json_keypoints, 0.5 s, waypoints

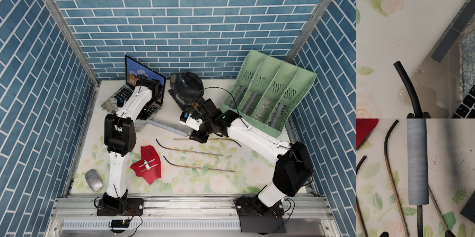R 295 -23 152, 20 46 -86, 92 -40 0, 47. L 409 264 118, -2 53 -85, 100 -1 -3, 5. Camera -90 36 935, 51 1 -86, 0 -100 -2
{"right": {"points": [271.3, -78.0, 255.8, 264.3, -9.3, 152.2, 325.5, -35.8, 151.9]}, "left": {"points": [410.8, 200.8, 220.3, 421.2, 264.0, 118.0, 396.0, 264.2, 118.7]}}

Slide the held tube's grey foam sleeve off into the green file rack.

{"right": {"points": [293.0, -40.6, 205.5, 286.6, 29.5, 102.8, 348.1, 3.2, 102.8]}, "left": {"points": [411.4, 200.6, 220.5, 419.4, 263.8, 118.3, 399.4, 263.9, 118.8]}}
